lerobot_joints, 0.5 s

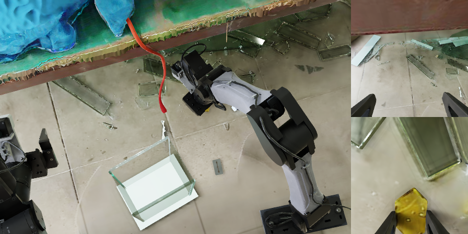R joints 26 125 78 -33 -1 -7, 376 -89 14, 14 9 -99, 54 -84 0, 41. L joints 17 51 65 -49 15 9, 272 322 358, 82 -1 -57, -1 -100 1, 92. Camera 11 53 1321, 24 -5 -97, -20 -98 0
{"right_j1.pos": 26.1, "right_j2.pos": 124.7, "right_j3.pos": 77.8, "right_j4.pos": -33.0, "right_j5.pos": -0.7, "right_j6.pos": -7.2, "right_grip.pos": 44, "left_j1.pos": 17.2, "left_j2.pos": 50.7, "left_j3.pos": 64.8, "left_j4.pos": -49.3, "left_j5.pos": 15.4, "left_j6.pos": 9.4, "left_grip.pos": 100}

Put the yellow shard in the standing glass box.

{"right_j1.pos": 28.2, "right_j2.pos": 88.2, "right_j3.pos": 61.4, "right_j4.pos": -38.4, "right_j5.pos": -6.0, "right_j6.pos": -5.7, "right_grip.pos": 38, "left_j1.pos": 17.2, "left_j2.pos": 50.7, "left_j3.pos": 64.8, "left_j4.pos": -49.3, "left_j5.pos": 15.4, "left_j6.pos": 9.4, "left_grip.pos": 100}
